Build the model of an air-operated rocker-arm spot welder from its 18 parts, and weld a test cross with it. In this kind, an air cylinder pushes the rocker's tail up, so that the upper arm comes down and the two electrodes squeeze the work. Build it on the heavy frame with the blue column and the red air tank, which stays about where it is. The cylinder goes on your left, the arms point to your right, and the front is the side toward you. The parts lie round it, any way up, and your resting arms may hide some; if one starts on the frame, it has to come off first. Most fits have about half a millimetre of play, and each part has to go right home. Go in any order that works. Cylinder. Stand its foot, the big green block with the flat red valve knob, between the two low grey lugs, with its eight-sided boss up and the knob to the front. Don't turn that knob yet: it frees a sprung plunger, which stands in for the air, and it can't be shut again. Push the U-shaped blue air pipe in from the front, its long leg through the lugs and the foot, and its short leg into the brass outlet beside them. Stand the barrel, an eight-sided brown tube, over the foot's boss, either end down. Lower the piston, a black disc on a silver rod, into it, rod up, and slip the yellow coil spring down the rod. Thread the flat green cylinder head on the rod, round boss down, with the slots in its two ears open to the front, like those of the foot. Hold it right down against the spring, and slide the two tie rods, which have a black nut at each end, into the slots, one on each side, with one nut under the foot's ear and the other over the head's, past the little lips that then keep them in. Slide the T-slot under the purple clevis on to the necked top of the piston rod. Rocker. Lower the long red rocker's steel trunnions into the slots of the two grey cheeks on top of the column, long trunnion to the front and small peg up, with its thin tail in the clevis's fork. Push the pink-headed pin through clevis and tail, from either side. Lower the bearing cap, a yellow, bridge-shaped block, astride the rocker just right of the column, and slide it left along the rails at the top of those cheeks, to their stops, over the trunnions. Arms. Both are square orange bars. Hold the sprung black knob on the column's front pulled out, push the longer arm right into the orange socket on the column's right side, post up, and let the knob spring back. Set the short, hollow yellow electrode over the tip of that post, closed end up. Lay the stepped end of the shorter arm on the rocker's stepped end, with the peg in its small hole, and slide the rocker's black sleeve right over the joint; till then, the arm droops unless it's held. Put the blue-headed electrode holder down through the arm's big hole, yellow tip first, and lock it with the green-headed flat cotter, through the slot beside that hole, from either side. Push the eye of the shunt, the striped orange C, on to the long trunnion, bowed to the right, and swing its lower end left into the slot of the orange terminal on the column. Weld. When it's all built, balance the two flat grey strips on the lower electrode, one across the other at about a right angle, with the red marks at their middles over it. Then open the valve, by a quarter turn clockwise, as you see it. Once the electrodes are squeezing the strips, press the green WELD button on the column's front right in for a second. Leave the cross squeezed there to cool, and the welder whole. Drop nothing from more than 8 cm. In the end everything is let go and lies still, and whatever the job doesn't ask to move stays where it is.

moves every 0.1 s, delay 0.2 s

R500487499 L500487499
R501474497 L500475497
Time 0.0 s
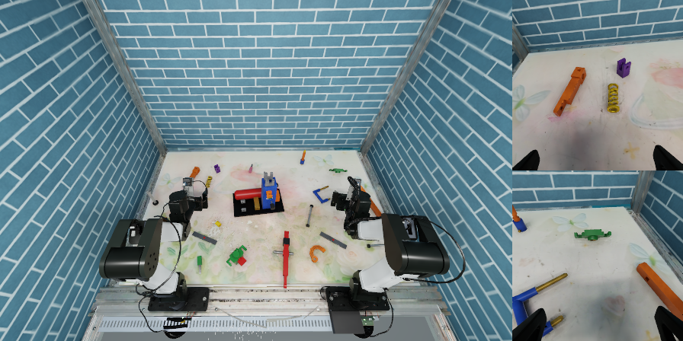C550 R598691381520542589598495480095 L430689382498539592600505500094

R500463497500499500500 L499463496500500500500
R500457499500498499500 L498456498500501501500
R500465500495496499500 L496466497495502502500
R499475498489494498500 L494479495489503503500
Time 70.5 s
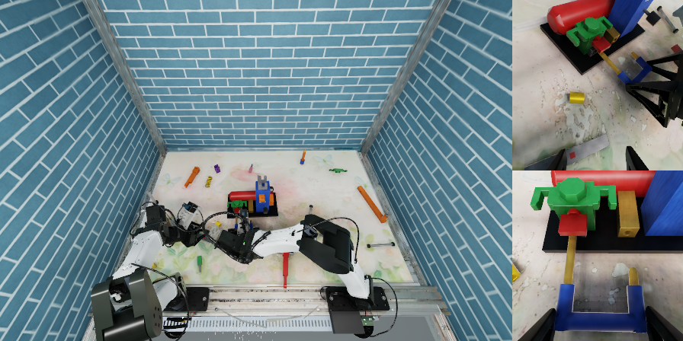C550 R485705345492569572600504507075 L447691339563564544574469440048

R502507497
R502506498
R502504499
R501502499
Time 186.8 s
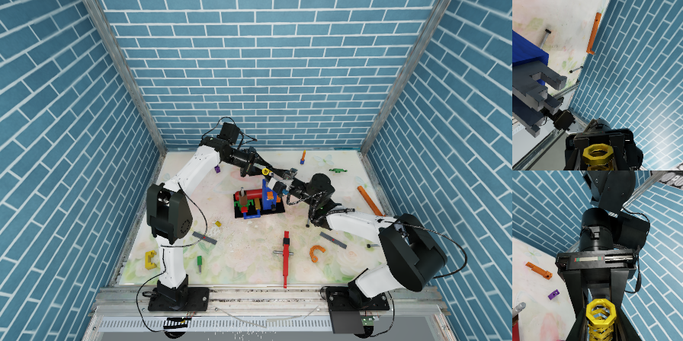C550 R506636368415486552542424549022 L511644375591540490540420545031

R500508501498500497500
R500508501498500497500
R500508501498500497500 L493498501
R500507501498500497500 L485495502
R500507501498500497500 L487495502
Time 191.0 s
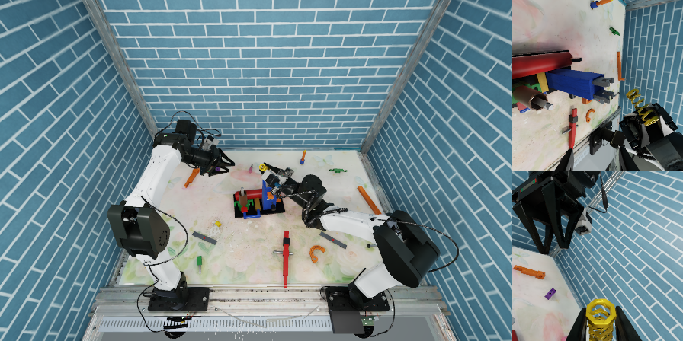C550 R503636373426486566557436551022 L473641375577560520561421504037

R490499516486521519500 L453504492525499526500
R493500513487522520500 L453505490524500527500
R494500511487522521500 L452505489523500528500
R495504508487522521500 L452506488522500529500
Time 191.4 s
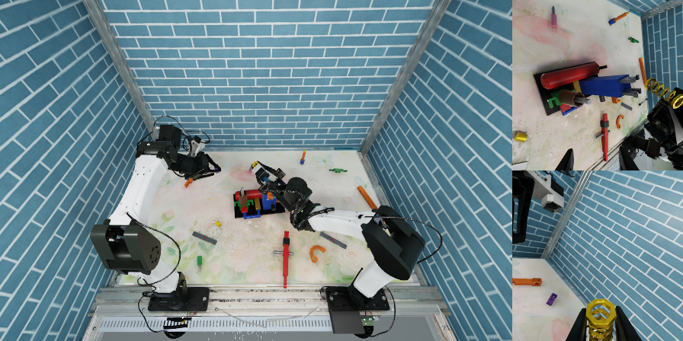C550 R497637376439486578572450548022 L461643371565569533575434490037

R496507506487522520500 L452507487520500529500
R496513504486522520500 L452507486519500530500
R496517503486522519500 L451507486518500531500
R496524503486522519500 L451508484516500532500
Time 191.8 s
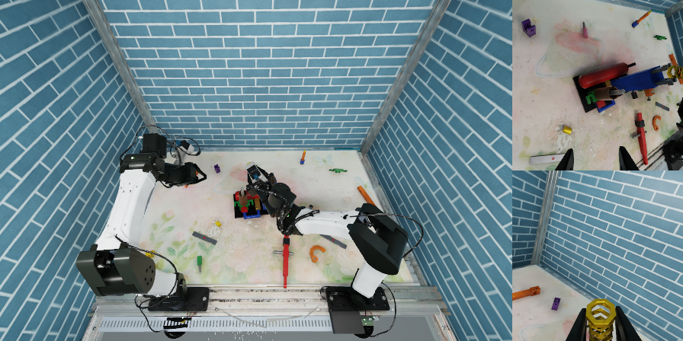C550 R492638376455488589587469539022 L448645365549575545587455480037

R496529503486521516500 L454507484514500532500
R499527503489516512500 L464505490511500526500
R499526502491514509500 L471505490508499521500
R499523501493512508500 L474506490506497516500
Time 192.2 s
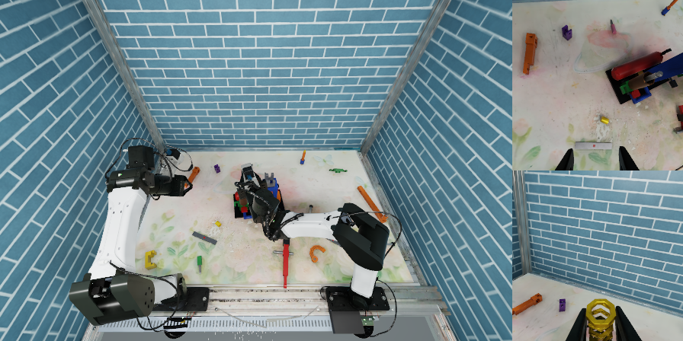C550 R489643375473492596596489526022 L436647358531578554595480474037

R495522500494510507500 L476506488505496514500
R495521499495508505500 L480503490505496512500
R495519499496506503500 L485500495505497509500
R495518499497504501500 L488501499504497507500
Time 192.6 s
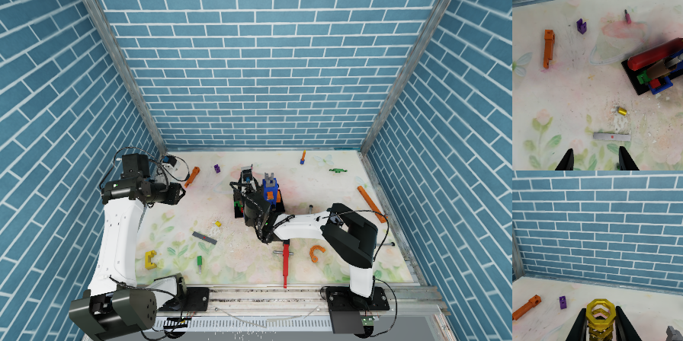C550 R488648375483495598599499517022 L430649354522580556596492474037

R493516499497503499500 L490501502503497506500
R492516499498501498500 L491501502503497506500
R491515498 L491500503503497506500
R491515498498501498500 L491500503503497506500
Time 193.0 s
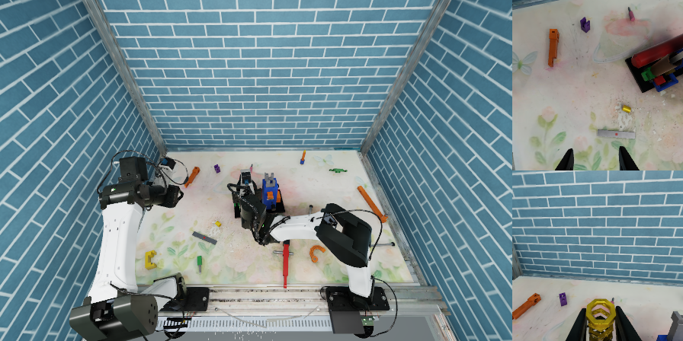C550 R487651375486497599599502514022 L429649352520580557596494474037

R492513499 L493499503503498505500
R494509499 L495498502503498503500
R496507500 L498498502
R497507500
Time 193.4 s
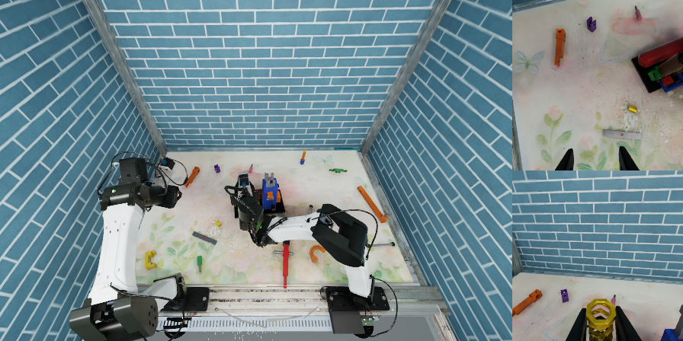C550 R485653374486498599599501514022 L427650353515579559597499476037

R497507500
R497507500
R497507500
R498506499
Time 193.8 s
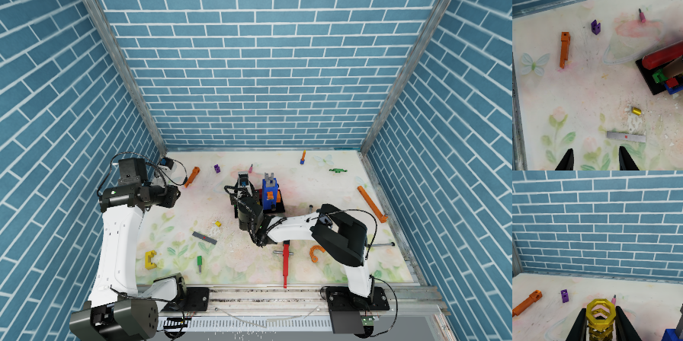C550 R485654374487498599599501513022 L426649353514579560597501477037

R499503500
hold
hold
hold
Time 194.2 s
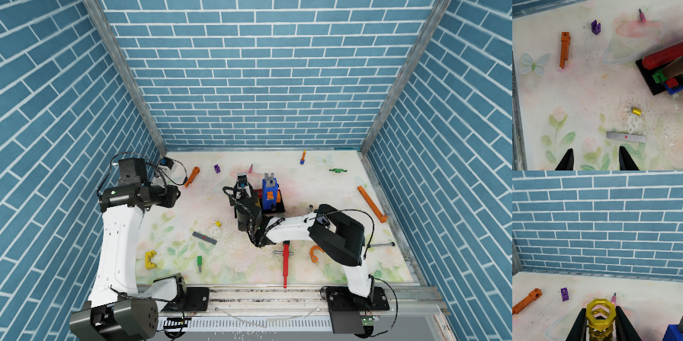C550 R484655374487498599599501513022 L426649353514579560597501477037

hold
hold
hold
hold
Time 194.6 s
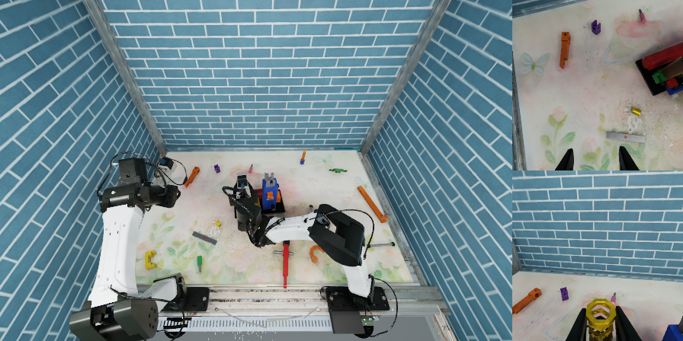C550 R484655374487499599599501513022 L426649353514579560597501477037

R500502500
R500504501
R500505501
R500506501
R500505501
R500504501500499501500
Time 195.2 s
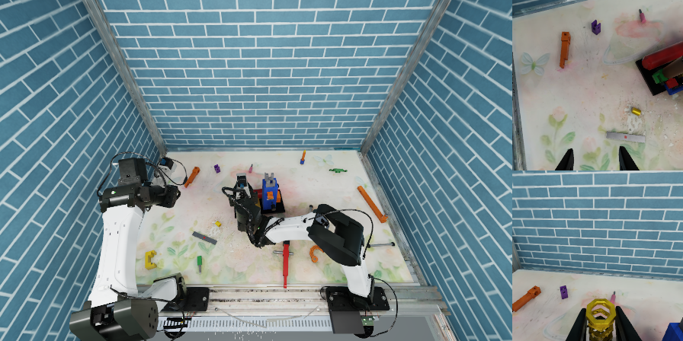C550 R484656374487499599599500513022 L426649353514579560597501477037

R501502501
hold
hold
hold
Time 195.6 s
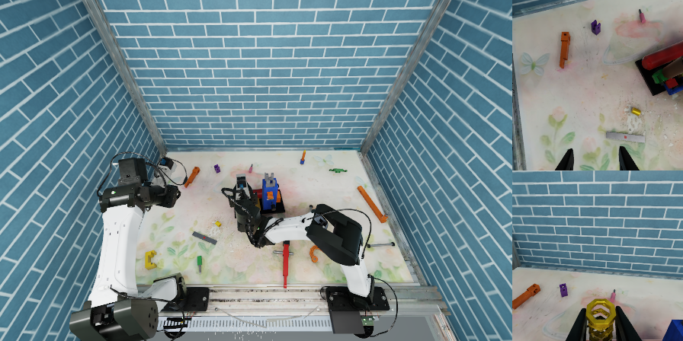C550 R484657374487500599599499513022 L427649353514579560597500477037

hold
R501502500
R501503500
R500505499
R500508499
R500510499
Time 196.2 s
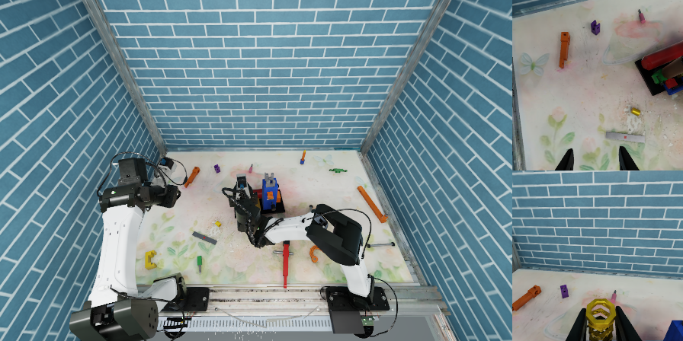C550 R484657374487499599599501513022 L427649353514579560597500477037

R501510500
R501507500
R501505499
R500504499
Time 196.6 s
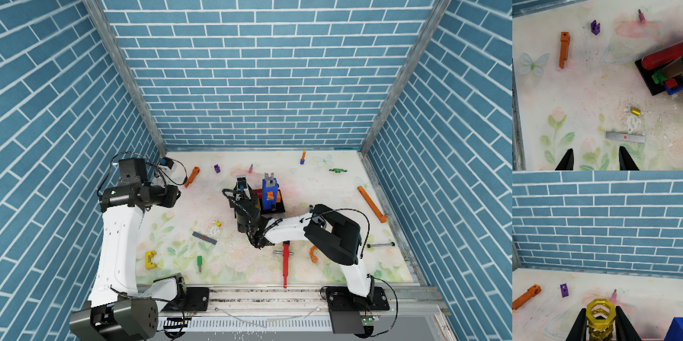C550 R484659374487499599599501513022 L427649353514579560597500477037

R500504499
R501505500
R501504500
R500503500
